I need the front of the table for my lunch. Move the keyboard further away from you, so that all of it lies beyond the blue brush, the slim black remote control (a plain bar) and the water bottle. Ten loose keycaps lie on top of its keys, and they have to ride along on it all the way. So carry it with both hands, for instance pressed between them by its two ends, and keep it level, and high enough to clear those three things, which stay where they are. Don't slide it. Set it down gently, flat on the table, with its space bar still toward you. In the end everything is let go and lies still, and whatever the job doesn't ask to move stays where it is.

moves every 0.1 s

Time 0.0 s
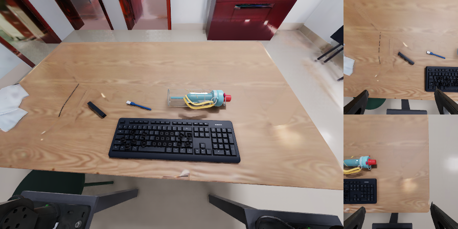C559 R587522288501589545600503493092 L409523300504587550600500493092

R493511497500497501494 L507511496500503499494
R487522495500494501494 L513521492500506499494
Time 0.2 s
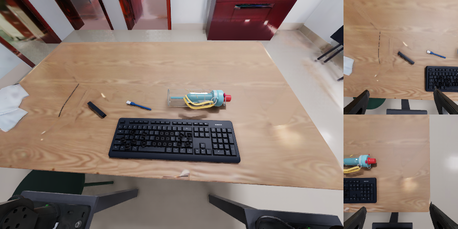C559 R587525288500590543600503493088 L410525299504587549600499493088

R480528492501491502500 L520530488500509498500
R475526491503489502500 L524529486501511497500
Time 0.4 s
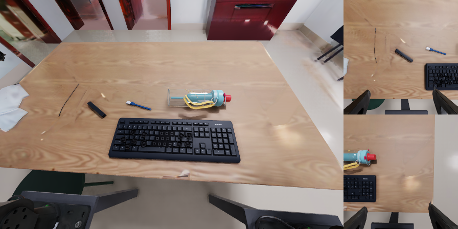C559 R585531287498591542600504496087 L412531297506588548599499489087

R473525491503488503500 L526529486501512497500
R472526492503487503500 L527530487501513496500
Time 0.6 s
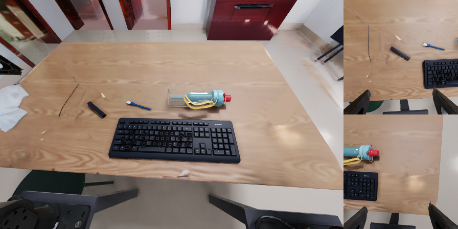C559 R582535285496591542600504500087 L415535296509588547599498485087

R471528492503486504500 L527532487501513496500
R471528492503486504500 L527532487501513496500
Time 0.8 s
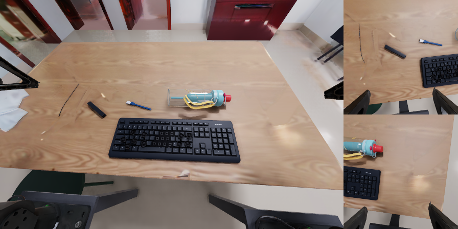C559 R578541284493591542600506505087 L419541294513588546598497480087

R471528491503487504500 L527531486501513496500
R471528492503487504500 L527531486501512496500
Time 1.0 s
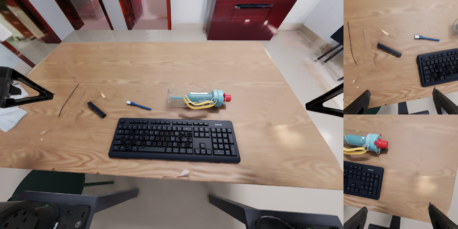C559 R574549282488590541599507513087 L423549291517588545596495472087

R472528492503487504500 L526531486501512496500
R472528492503487504500 L526532486500512495500
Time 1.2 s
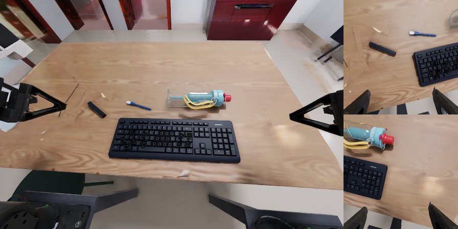C559 R570555281485590541598508518087 L427555289521588543594494467087

R472529491502487505500 L526532486500512495500
R472528491502487505500 L527532486500512495500
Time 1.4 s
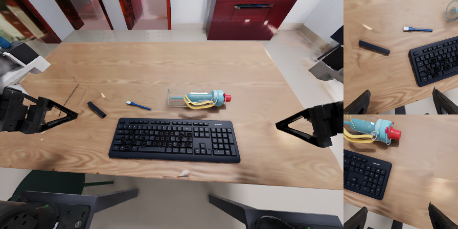C559 R566561279481590539597510524087 L431561287525587542592492462087

R472528492502487505500 L527532486500513495500
R471529492502487505500 L526533485500512495500
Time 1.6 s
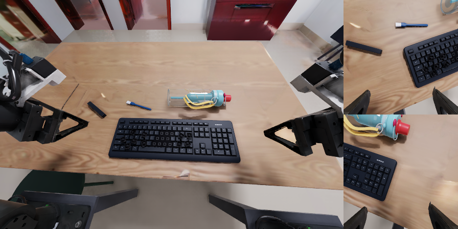C559 R563567278478590538595511529087 L434567285529587540589491456087

R472528491502487505500 L526532485500512495500
R472529490502487505500 L526532485500512495500
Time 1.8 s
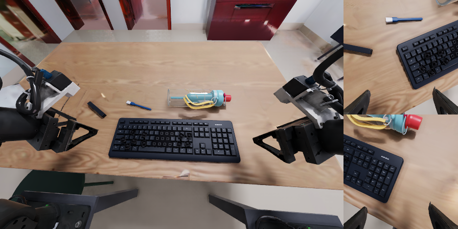C559 R559573276474589537593512535087 L438573283532587538586490450087

R473526491502488505500 L525530486499510495500
R476523492501489505500 L522527486499509496500
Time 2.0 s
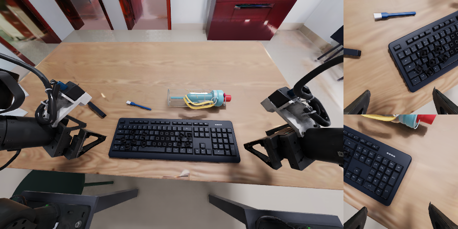C559 R556578275471589535591513540087 L442578281535586536583489445087

R480518494501491504500 L518521488499507496500
R482514495501493504500 L515517490499505496500
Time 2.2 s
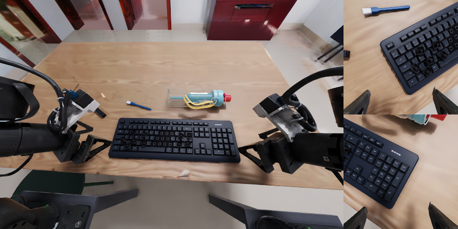C559 R553581274469589535589513544087 L444582279537586534581488442087

R484512495501494504500 L513514492499504496500
R486509496500495504500 L512512493499504496500
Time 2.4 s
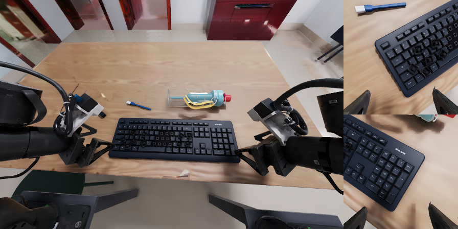C559 R552584273468588534587514547087 L445584279539586534579488440087

R488507497500496504500 L510510494499504497500
R488506498500496504500 L509509494498503497500
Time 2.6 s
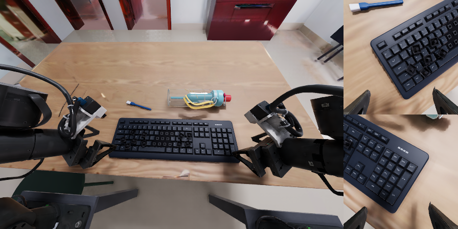C559 R551585273467588534587514548087 L446586278539586533578487439087

R489505498500496504500 L509508494499503497500
R489505497500496504500 L509508495499503497500
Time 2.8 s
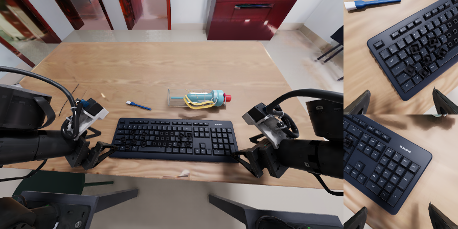C559 R550587273466588533586514549087 L447587278540586532578487438087

R489505497500496504500 L509508495499503497500
R489503498500497503500 L508506495498502497500
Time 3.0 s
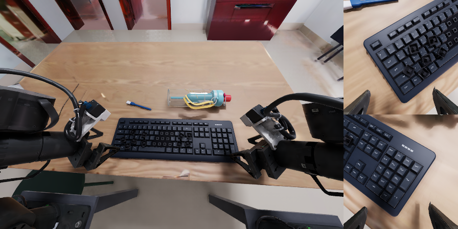C559 R550588272466588533585515550087 L448588277541586532577487437087

R491500499500497503500 L506503495498502497500
R493498500500498503500 L505501497499501497500
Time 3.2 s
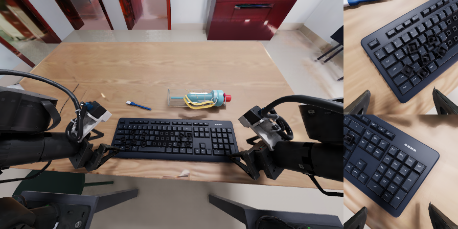C559 R549588272465588532585515551087 L448588277541586531577486437087

R494498500501499503500 L505501497
R494497501501499503500 L504501497
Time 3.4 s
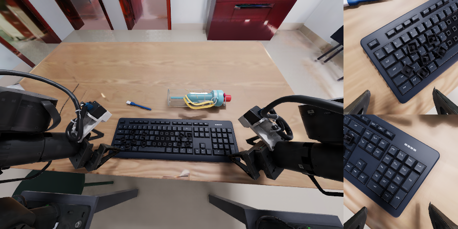C559 R549589272465588532585515551087 L448589277541586531576486437087

R494497501501499503500 L504500498
R495497501501499503500 L504499498
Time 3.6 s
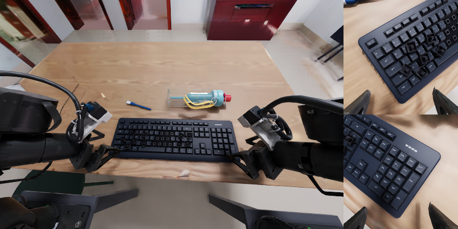C559 R548588272464588532584516551087 L449589276542585530576485437087

R496497500 L503499499
R498498500
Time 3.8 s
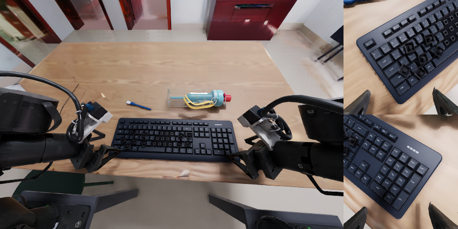C559 R547588272463587532584517552087 L449589276543585530576484437087

hold
hold
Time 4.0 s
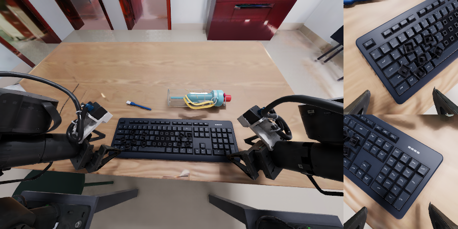C559 R547588272462587532584517552087 L449589276543585530576484437087

hold
hold
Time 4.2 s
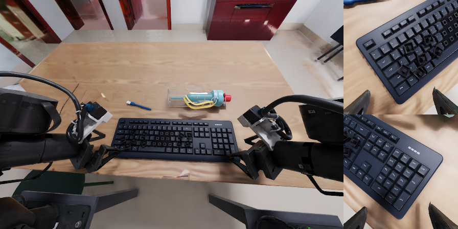C559 R547588272462587532584517552087 L449589276543585530576484437087

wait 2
R500504501 L501503501
R500507502 L501507501
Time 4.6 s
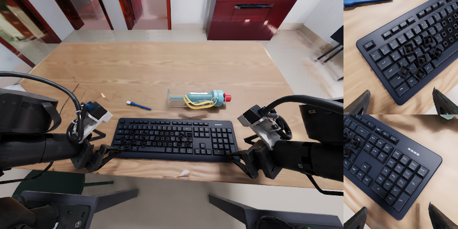C559 R547588273462586533584517552087 L450589277544584531575484436087

R500515501 L501515500
R500522499 L500521498
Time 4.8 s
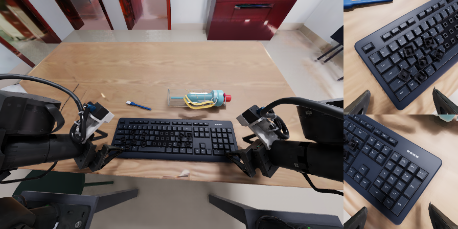C559 R547590274462586535584516552087 L450591277545584532575484436087

R500524496497500499500 L499522497497499502500
R499522495496500499500 L499521497498499502500
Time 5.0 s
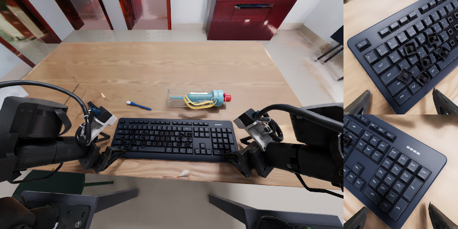C559 R547593273462586534584516552087 L451594277545584531575484436087

R499516496497500499500 L498516498
R500513497 L497513498498499502500
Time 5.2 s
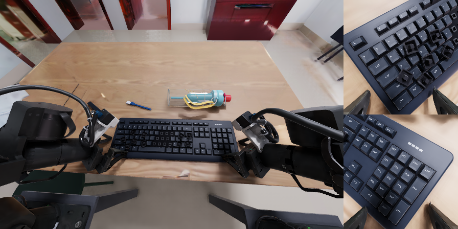C559 R546595273461586534583517552087 L451596276545584531575484436087

R500509497 L497508499498499502500
R501507496497500499500 L497506500
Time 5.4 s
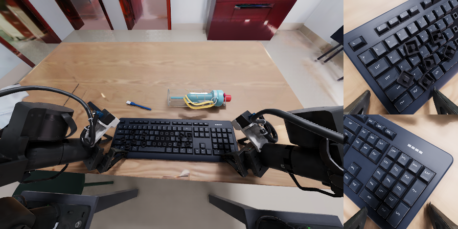C559 R546595274461585535583517553087 L451597277545584531575484436087

R498508494496500499500 L499506497498499502500
R496508492495500499500 L502506495497499502500
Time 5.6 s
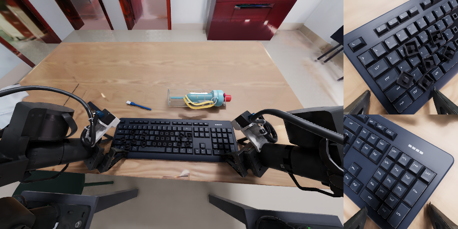C559 R545595274461585534583517553087 L452597277545583531575484436087

R490506490495498501500 L507504492496501500500
R486504489494496503500 L511502490495503497500
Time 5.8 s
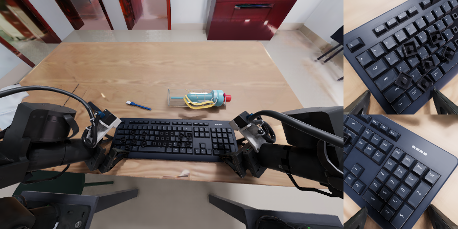C559 R545595274461585534583517554087 L452597277544584532575485436087

R482500488494494506500 L517498488494506494500
R476496486494491510500 L523494486494509491500
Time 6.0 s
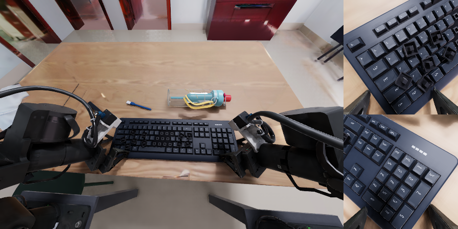C559 R545596274462586535583516553087 L452597277543584532576486436087

R472491488495489512500 L527488487495511489500
R468485490497487514500 L531482488496513486500
